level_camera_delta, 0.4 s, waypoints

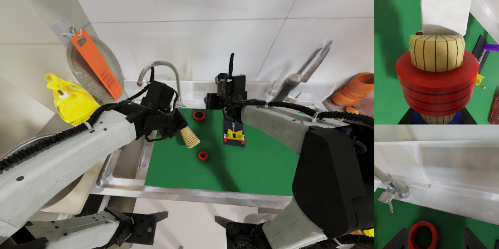R 104 425 429, -30 58 76, 95 23 20, 60. L -33 411 267, 42 82 39, 77 -55 32, 38. Camera 556, -3 83 56, 100 3 0

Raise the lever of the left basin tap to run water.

R392523492498562535501 L362513604526444521462
